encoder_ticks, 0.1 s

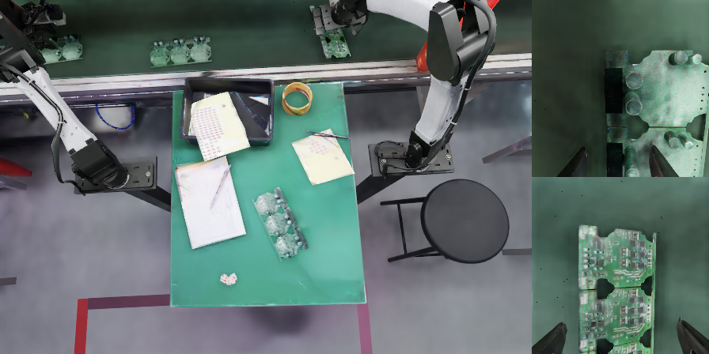R joints 29 110 79 -37 9 16, 400 -213 53, 40 6 -91, 21 -98 3, 92. L joints 31 151 142 -89 16 116, 429 614 17, 3 -28 -96, -99 -10 0, 49. Camera -237 4 889, 23 0 -97, -6 -100 -1
2381,3302,2951,1628,2149,2225,92,2398,3769,3666,1037,2227,3371,49

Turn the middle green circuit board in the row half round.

2382,3322,2979,1594,2133,2237,92,2401,3763,3663,1035,2208,3367,50
